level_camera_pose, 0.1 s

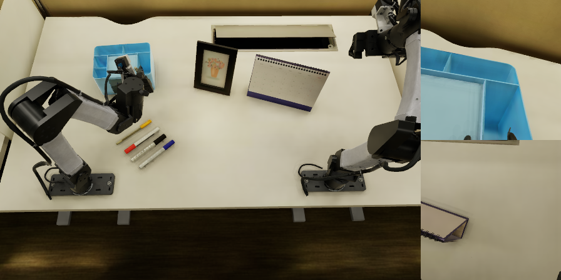R 445 674 588, 0 89 46, 100 -2 4, 92. L -233 855 656, -6 21 98, 96 -24 11, 23. Camera 972, 1 91 42, 100 -1 0
R611668397500589546600498504092 L442714414494521598596476511023

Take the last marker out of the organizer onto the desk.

L441713414493520598596476512017
